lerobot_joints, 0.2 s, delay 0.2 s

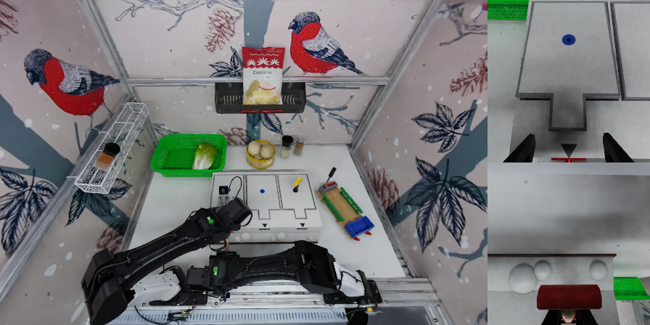R joints 89 133 107 -63 41 -92, 121 141 71, 65 0 -76, -1 100 0, 14. L joints -53 68 52 -48 -30 -46, 230 142 166, 62 0 -78, 1 -100 0, 63. Camera -113 78 878, 65 -1 -76, -1 -100 0
{"right_j1.pos": 88.6, "right_j2.pos": 132.5, "right_j3.pos": 106.9, "right_j4.pos": -63.2, "right_j5.pos": 40.9, "right_j6.pos": -91.8, "right_grip.pos": 15, "left_j1.pos": -52.8, "left_j2.pos": 67.8, "left_j3.pos": 51.9, "left_j4.pos": -48.1, "left_j5.pos": -29.5, "left_j6.pos": -46.4, "left_grip.pos": 68}

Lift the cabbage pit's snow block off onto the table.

{"right_j1.pos": 88.6, "right_j2.pos": 132.5, "right_j3.pos": 106.9, "right_j4.pos": -63.2, "right_j5.pos": 40.9, "right_j6.pos": -92.0, "right_grip.pos": 0, "left_j1.pos": -48.5, "left_j2.pos": 70.2, "left_j3.pos": 46.3, "left_j4.pos": -36.5, "left_j5.pos": -28.0, "left_j6.pos": -41.3, "left_grip.pos": 69}
